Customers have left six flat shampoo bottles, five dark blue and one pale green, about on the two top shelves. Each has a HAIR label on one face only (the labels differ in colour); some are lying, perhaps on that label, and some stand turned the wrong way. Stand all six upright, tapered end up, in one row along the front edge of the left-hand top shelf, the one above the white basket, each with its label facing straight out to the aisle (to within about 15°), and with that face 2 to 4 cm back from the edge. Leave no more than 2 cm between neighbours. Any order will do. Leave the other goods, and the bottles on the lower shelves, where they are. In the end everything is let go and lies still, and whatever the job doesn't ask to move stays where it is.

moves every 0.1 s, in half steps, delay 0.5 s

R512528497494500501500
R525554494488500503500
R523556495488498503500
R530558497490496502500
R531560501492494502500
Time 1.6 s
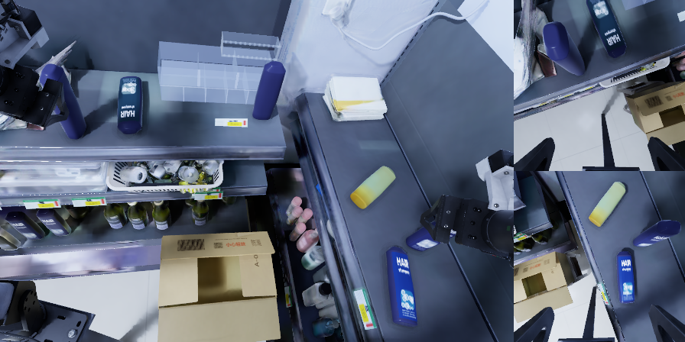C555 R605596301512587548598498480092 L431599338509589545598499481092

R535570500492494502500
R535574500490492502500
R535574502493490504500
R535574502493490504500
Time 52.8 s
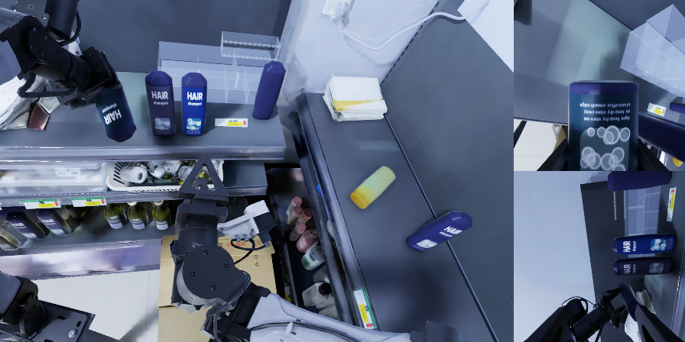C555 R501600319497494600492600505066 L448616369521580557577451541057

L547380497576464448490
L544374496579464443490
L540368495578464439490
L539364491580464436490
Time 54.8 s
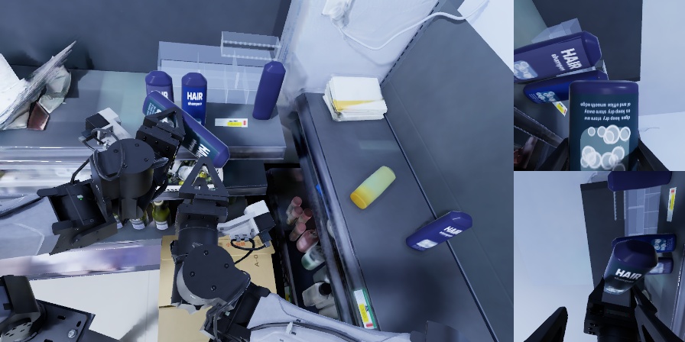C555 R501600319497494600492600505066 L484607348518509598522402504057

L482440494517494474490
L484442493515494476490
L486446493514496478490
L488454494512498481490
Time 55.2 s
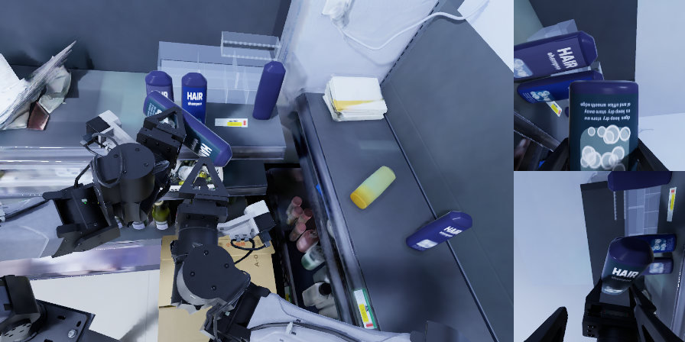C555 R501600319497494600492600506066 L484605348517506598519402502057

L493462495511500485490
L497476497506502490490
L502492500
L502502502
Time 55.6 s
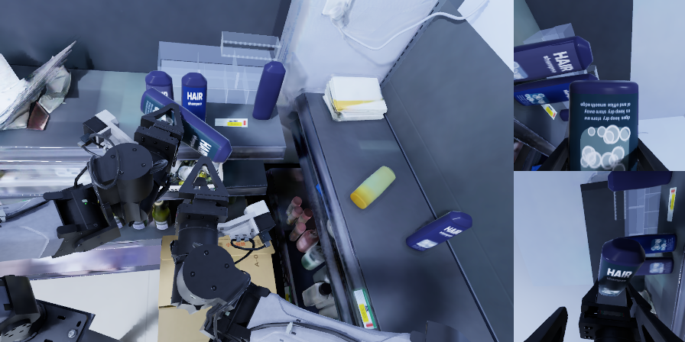C555 R501600319497494600492600506066 L483603347515502599514401500057

L504506501
L504506501
L504506501
L502506502
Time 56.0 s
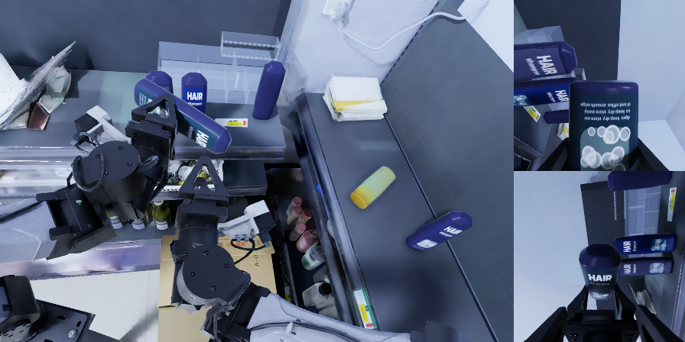C555 R501600319497494600492600506066 L482597347514496599507400495057

L504506501
L504506499
L504506499
L504506499
R501498524505500497520 L504504499
R503496551513500493520 L502504500
R503494567517500492511 L502504500
R495488561515494494500
R488478544514490499500
R483476524513490501500
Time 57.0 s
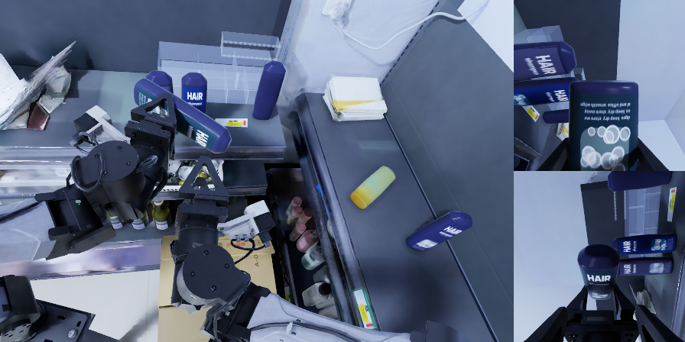C555 R501600319498494600492600506075 L482597347514496599506400495057

R482480521508490500500
R484490518504490499500
R486490520504492499500
R486494520502492498500
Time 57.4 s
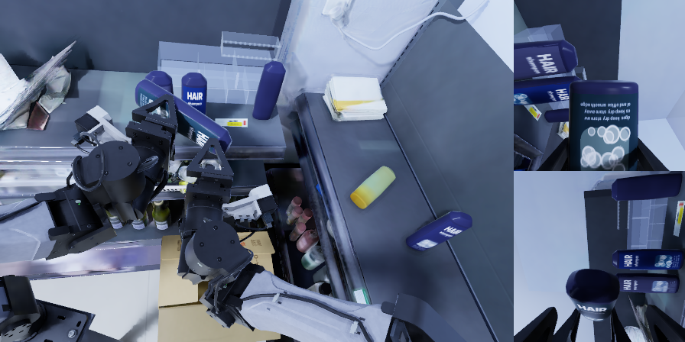C555 R504601330501489599497599511086 L482598347515497599508400496057

R484500520502492498500
R484502518499492496500
R486504520499492496500
R485504516499492496500
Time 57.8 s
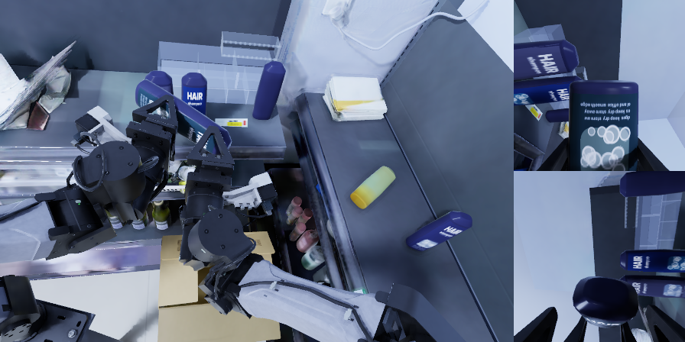C555 R503598334501485599495599515086 L482598347515497599508400496057

R484508510497492497500
R484510504497492497500
R484510502497492497500
R486510501497492497500
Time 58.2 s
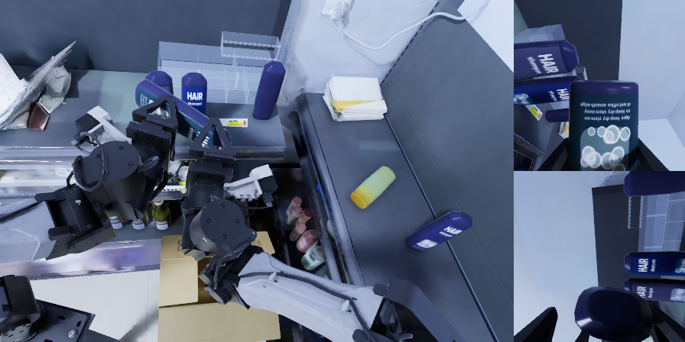C555 R503597337501484599495599516086 L482598347515497599508400496057

R486510501497492497500
R488508501497494497500
R492506500
R496504501
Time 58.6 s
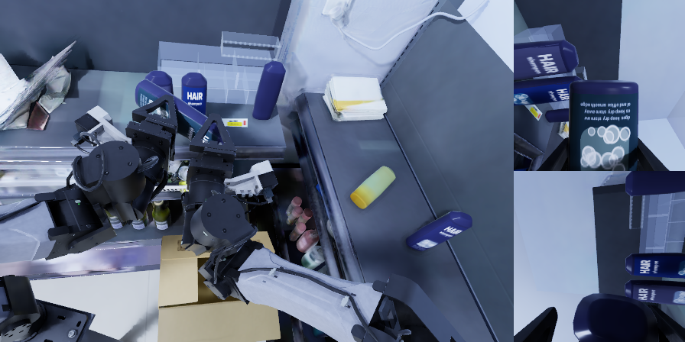C555 R503597338501484599495599516086 L482598347515497599508400496057

hold
hold
hold
hold
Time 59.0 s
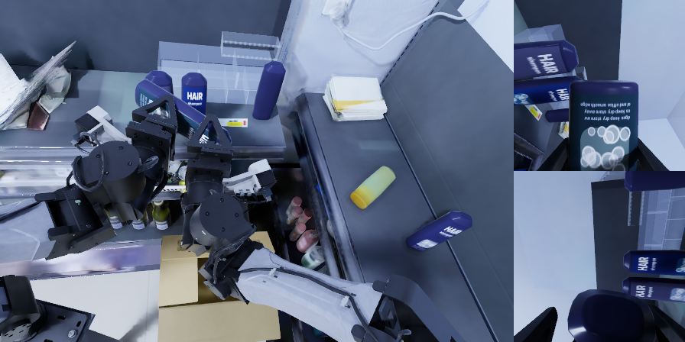C555 R502598338497485599497599515086 L482598347515497599508400496057

R500498500500500502460
R500498500500500502460
R500498500500500502460
R502494500502500502460
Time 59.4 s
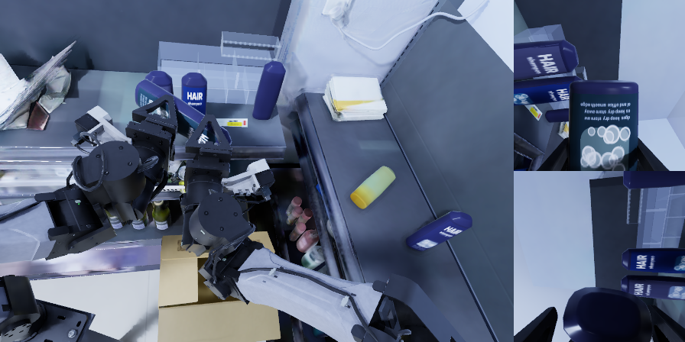C555 R501598338497486599496599514086 L482598347515497599508400496057

R502494500502500502460
R502494500502500502460
R502494500
R502496500
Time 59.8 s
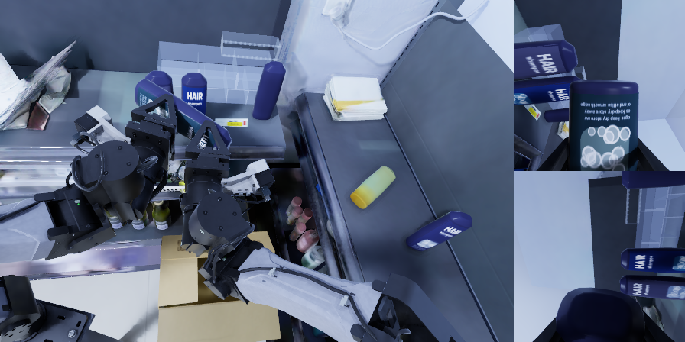C555 R501599338497486599497599514056 L482597347515496599507400495057

R502494500
R502494498
R502494500
R502496500
R502496500
R502496498
R502496498
R502496500
R502496500
R502496498 L500502502500498500530
R502496498 L500502502500498500530
R502496500 L500502502500498500526
R503490497 L500510502
R503486497 L500514502497500505500
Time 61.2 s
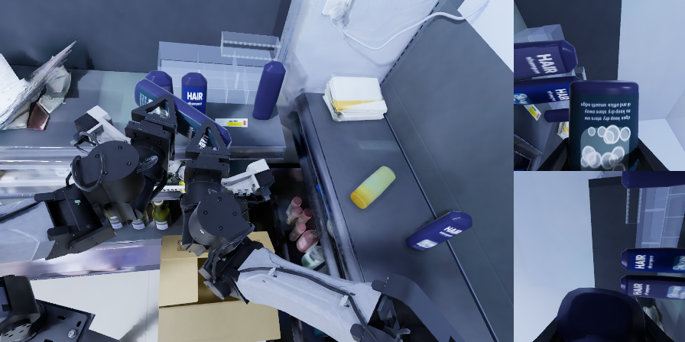C555 R501599338497486599497599514056 L482597347515496599507400495057

R503488497 L500514502497500505500
R503488497 L497516478
R503488497 L495516452497500505500
R507488505498496490490 L488518431497500505500
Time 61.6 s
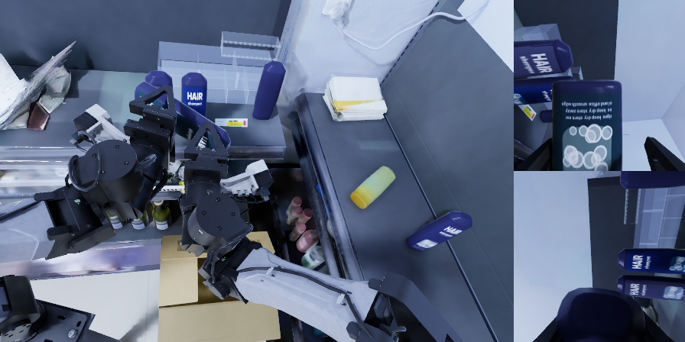C555 R501600338496486599499599513056 L482596347514495599505400494086

R511492512494494473490 L480524421495498507500
R517494519488492458490 L459532440494494512500
R518490516486490450490 L447544457491492516500
R517482512488486447490 L430552481491490523500
R512480509488484447490 L423552495489492525500
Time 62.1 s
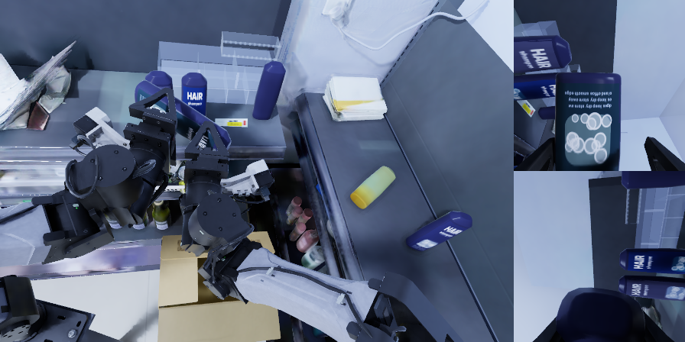C555 R501599338496485599497599514056 L483594341517493598502400492086

R512482509487484445490 L422552501489496525500
R513484511485486446490 L424556507490498527500
R513476513486486448490 L462562505488504527500
R513464513488486449490 L497566505486508528500
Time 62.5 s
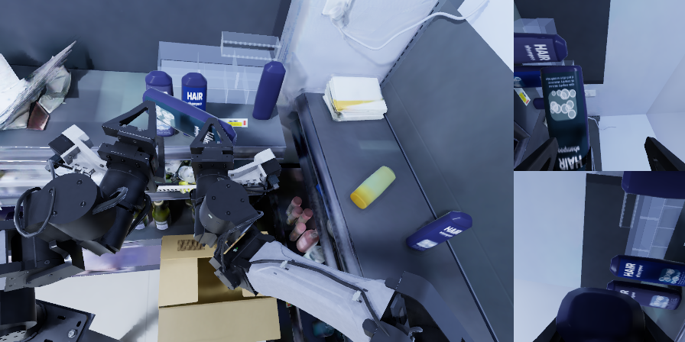C555 R504601343491493599518598509056 L477591332516490598496401491086

R517450512491484451490 L521564503486512528500
R519446512491486453490 L524562505485510526500
R521446512491486453490 L519558504487508524500
R521450512491486453490 L515556505488506521500
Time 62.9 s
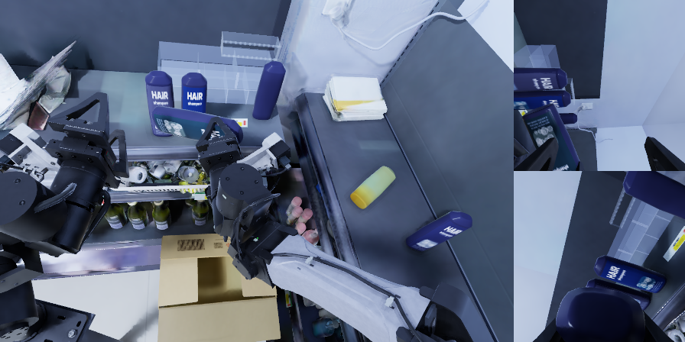C555 R507605346483507598543590501056 L460589331508488599495401489086

R523454511489484451490 L513548505490506519500
R525456511488484449490 L509532504493502514500
R528460514490484449490 L505514503497502507500
R528470516490484447490 L502506502
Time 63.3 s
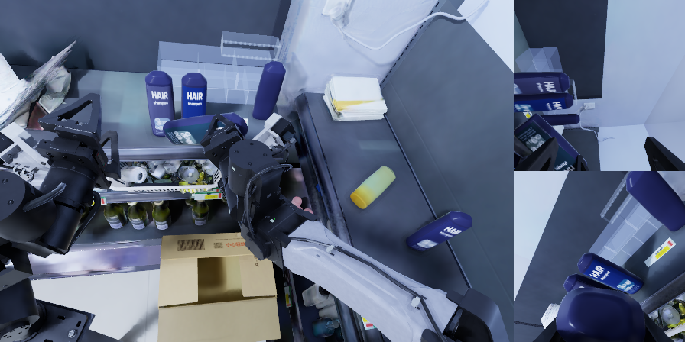C555 R509604350479519596564577499056 L461591331512490599498400491086

R525484521489484445490
R523498528487486442490 L496496501
R517514539488484439490 L496494499
R517522545488484439490 L496494499
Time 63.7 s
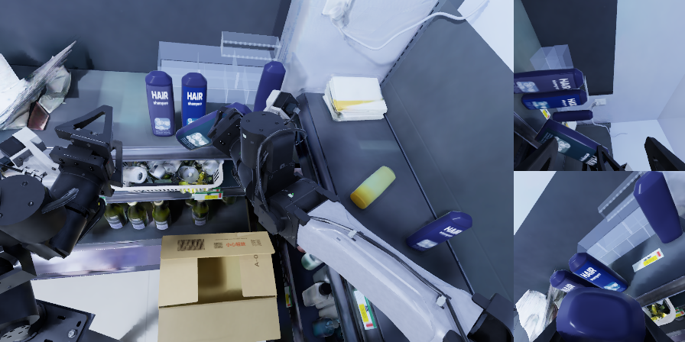C555 R512601353476531592579561501056 L463597332515496599506400495086

R515528556490482439490 L498494498
R511526565493482442490 L498494498
R500526572497482449490 L498494498
R494526571498480455490 L498494498
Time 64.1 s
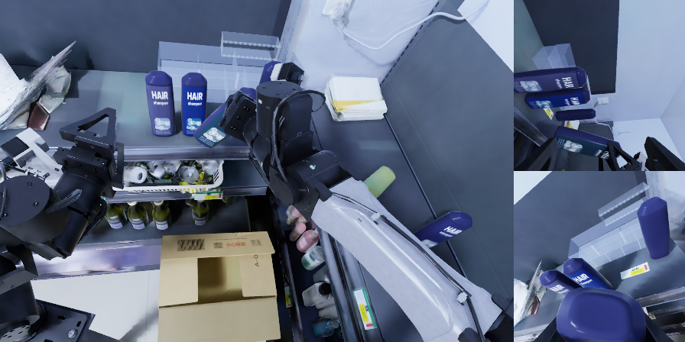C555 R515597358477539589591541506056 L463598332515496599507400495086

R494520545499486467490 L498496498
R491518539498488474490 L498496500
R487514534499490480490
R483508543502490483490
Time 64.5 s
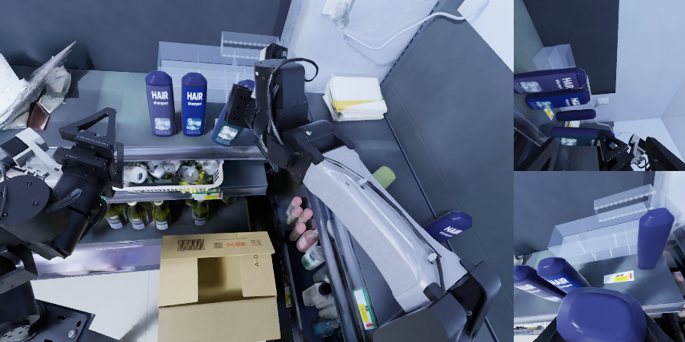C555 R516602369480548585597518513056 L463598332515496599507400495086

R493506530503494487490
R495510524501494487490
R496508519502496489490
R493502522502496491490
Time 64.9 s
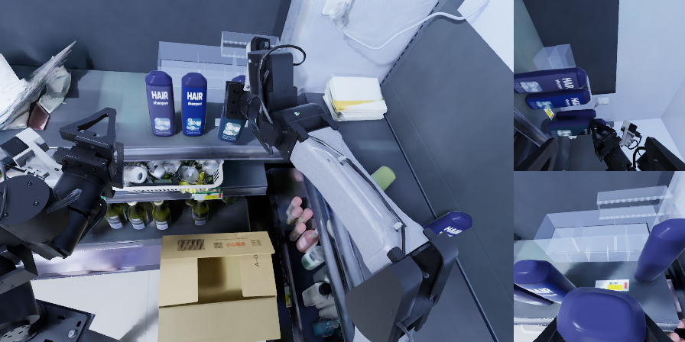C555 R514607376479551583598507520056 L463598332515496599507400495086

R492502520503498493490
R494502520503498493490
R496502517503498493490
R496502519503498493490
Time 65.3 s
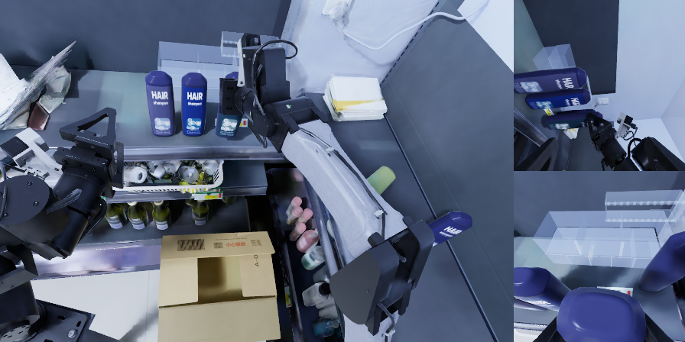C555 R512609380477552582597504525056 L463598332515496599507400495086

R496502517503498493490
R499500513503500493490
R502498508501502494490
R505496505501502494490
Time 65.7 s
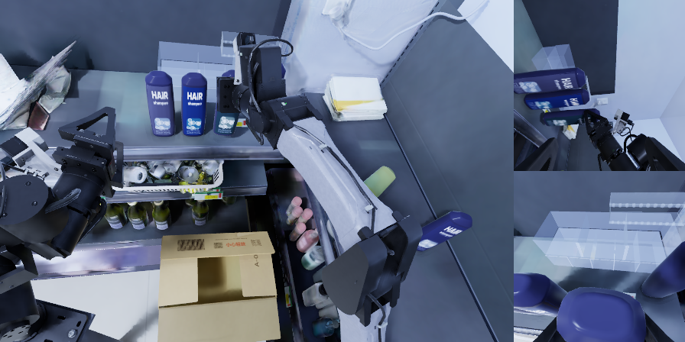C555 R510610383475551582596504527056 L463598332515496599506400495086

R505494505501502494490
R505494505501502494490
R505494505503502493490
R505496503
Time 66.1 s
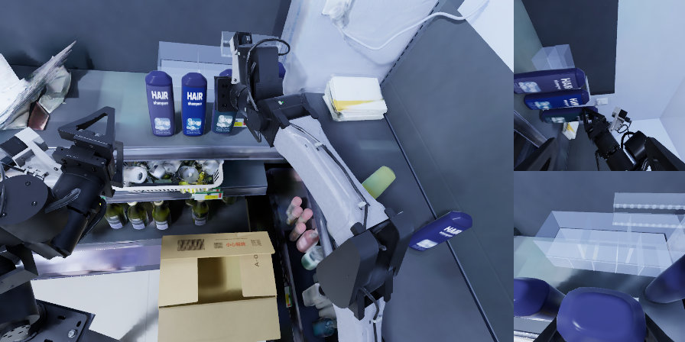C555 R509611384474551582596503528056 L463597332515496599506400495086

R504500501
R504502501
R504502501
R505500503
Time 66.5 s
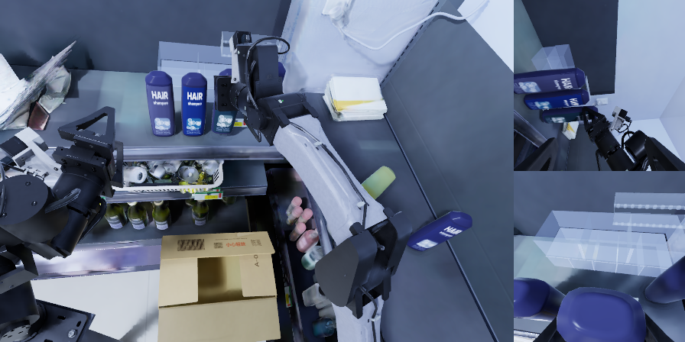C555 R508610385474551582596503529056 L463597332515496599506400495086

R503500503
hold
hold
hold
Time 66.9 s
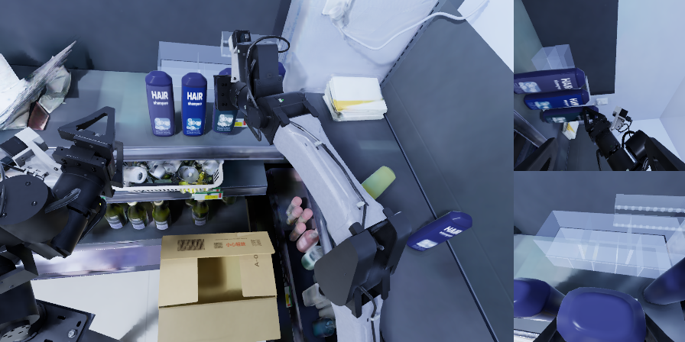C555 R509611385474552582596501529056 L463597332515496599506400495086

hold
hold
R491506498
R487512497
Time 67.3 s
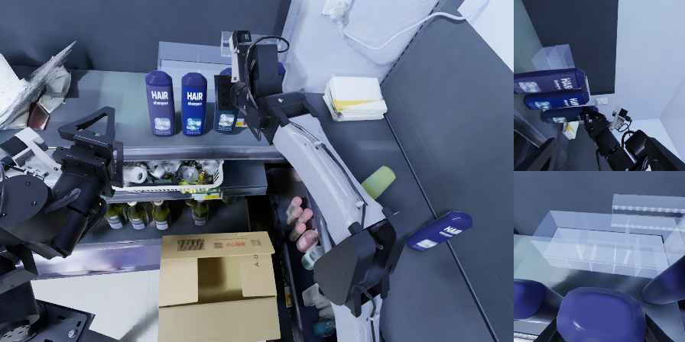C555 R509611385476552582596500528056 L463597332515496599506400495086

R483518498
R488518501
R488524501
R487530499
R487534499
R487528497
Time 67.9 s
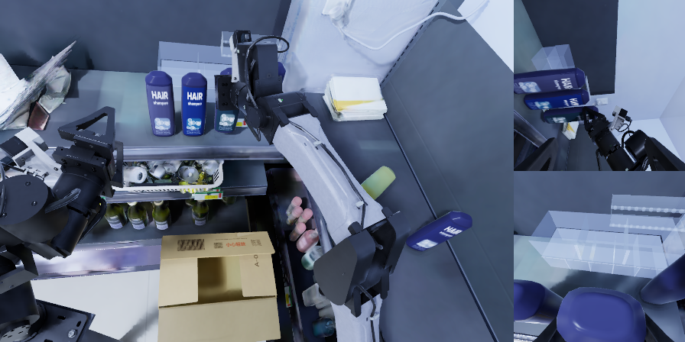C555 R509611385477551582596500527056 L463597332515496599506400495086

R487516497
R487506499505498505490
R487506499505498505490
R489506496
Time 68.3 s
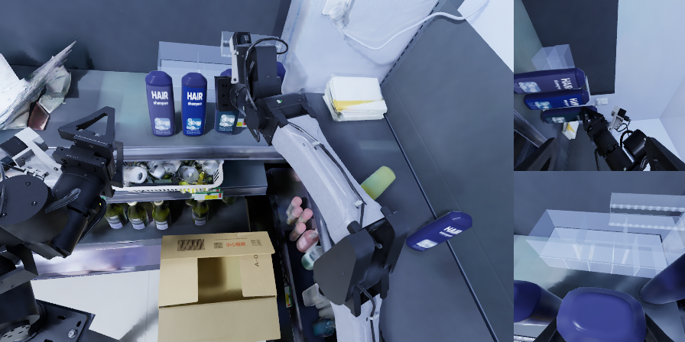C555 R510614386477552582596499527056 L463597332515496599506400495086

R490500494
R490500492
R490502492
R490500492
